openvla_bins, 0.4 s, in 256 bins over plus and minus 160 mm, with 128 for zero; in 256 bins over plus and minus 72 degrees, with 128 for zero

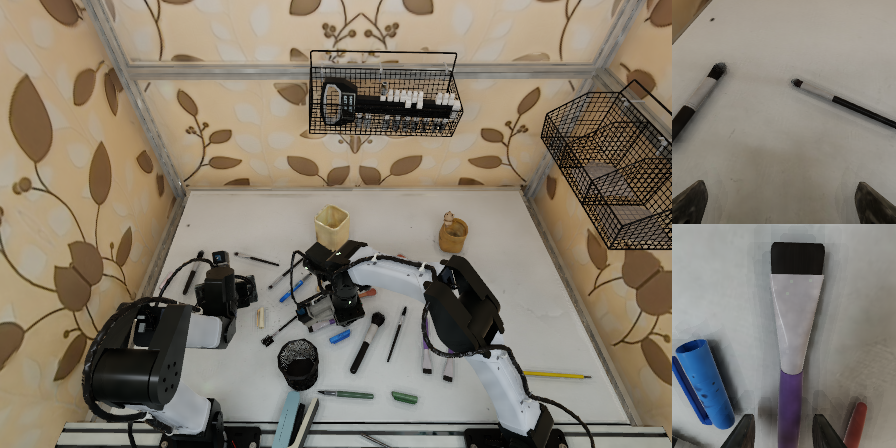R 19 231 907, 0 65 76, -33 -72 61, 36. L -276 153 941, -20 -25 95, 97 -15 17, 93. Camera 857, -1 -66 -75

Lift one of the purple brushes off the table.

130 132 130 128 128 128 95 133 127 129 128 131 129 138
